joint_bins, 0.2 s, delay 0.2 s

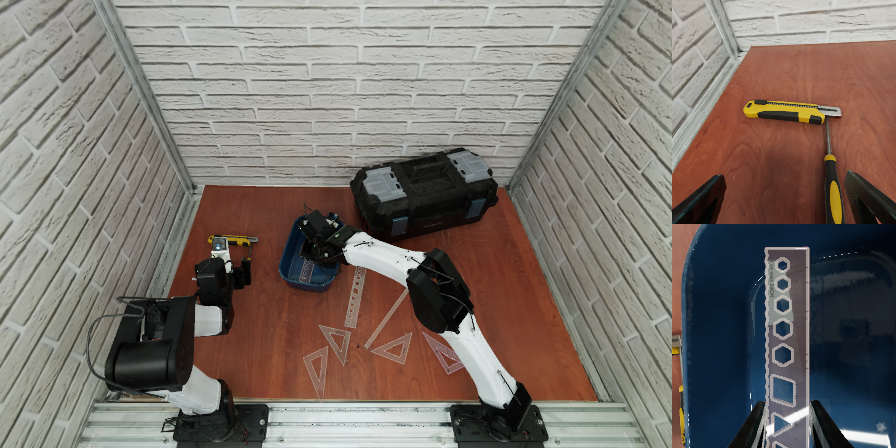R joints 47 139 116 -33 7 61, 425 121 53, 45 32 -83, -17 -89 -43, 30. L joints 5 89 21 43 -7 5, 377 360 82, 88 20 -43, 16 -98 -12, 89. Camera -118 53 878, 62 0 -78, 0 -100 0

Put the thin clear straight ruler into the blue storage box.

128 128 128 128 127 127 0 128 128 128 128 128 128 255
